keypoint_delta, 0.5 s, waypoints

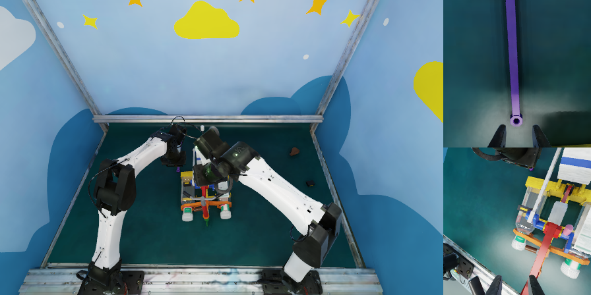R -69 620 361, -47 85 23, 85 36 39, 24. L -202 825 561, 0 97 24, 100 0 1, 25. Camera 871, 0 78 63, 100 0 0

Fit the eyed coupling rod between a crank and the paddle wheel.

R500500500496499498504502502 L499499500497500505497500501
